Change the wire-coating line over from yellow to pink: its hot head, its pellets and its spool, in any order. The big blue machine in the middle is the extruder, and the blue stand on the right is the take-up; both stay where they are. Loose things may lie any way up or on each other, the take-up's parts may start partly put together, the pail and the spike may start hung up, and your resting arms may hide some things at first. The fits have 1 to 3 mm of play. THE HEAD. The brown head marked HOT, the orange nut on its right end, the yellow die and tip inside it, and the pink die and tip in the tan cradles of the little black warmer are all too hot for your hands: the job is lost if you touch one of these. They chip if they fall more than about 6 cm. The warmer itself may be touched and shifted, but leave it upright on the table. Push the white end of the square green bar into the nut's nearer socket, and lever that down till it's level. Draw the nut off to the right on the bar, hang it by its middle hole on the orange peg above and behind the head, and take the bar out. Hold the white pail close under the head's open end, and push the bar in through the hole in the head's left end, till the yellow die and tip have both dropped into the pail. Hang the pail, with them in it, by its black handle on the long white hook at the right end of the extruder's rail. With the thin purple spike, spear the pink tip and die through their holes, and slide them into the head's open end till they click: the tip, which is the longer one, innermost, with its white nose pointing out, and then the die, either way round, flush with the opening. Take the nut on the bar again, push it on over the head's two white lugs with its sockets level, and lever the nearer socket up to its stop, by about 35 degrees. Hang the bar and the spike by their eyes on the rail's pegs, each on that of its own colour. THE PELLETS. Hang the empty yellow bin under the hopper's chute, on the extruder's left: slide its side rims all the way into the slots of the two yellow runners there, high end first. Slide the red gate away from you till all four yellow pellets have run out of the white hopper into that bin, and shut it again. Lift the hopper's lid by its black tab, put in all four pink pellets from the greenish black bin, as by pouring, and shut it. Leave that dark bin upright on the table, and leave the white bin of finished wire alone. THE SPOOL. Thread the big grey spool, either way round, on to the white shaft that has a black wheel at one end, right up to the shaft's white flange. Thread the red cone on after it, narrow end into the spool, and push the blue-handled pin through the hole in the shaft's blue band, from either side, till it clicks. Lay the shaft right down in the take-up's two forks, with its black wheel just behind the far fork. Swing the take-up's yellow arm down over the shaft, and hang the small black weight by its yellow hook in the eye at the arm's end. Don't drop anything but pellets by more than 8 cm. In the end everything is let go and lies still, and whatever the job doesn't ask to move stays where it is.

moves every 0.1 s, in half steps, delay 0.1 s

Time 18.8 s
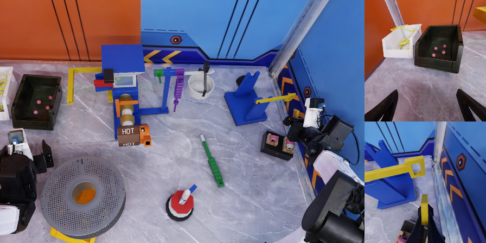C559 R622680361497552585600505500007 L412693337467538587594512530094

R434472439507476499494
R430486434503476500494
R431498435500476503494
R430506434500476503494
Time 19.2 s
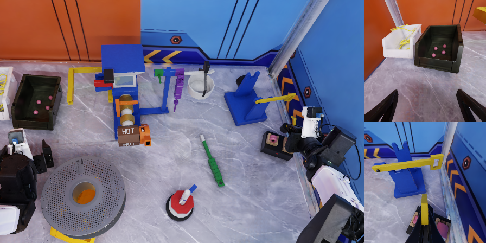C559 R612676352491549586600503509007 L412693337467538587594512530094

R428514435500476503494
R432522437498478501494
R432530440500476500494
R432538445504474499494
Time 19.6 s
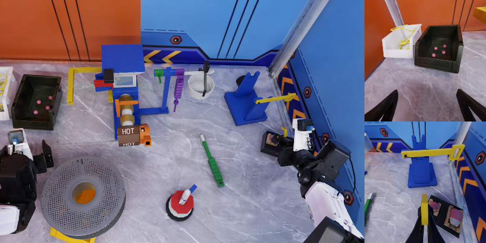C559 R603679341484549585598501518007 L412693337467538587594512530094

R438536456504476499494
R446538462504476499494
R455528473507478499494
R458528473507480499494
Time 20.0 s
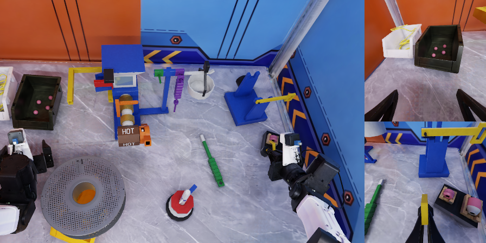C559 R596687335478550584597500526007 L412693337467538587594512530094

R461526476506482500494
R469516482506484500494
R475512490504488502494
R482512494505490503494
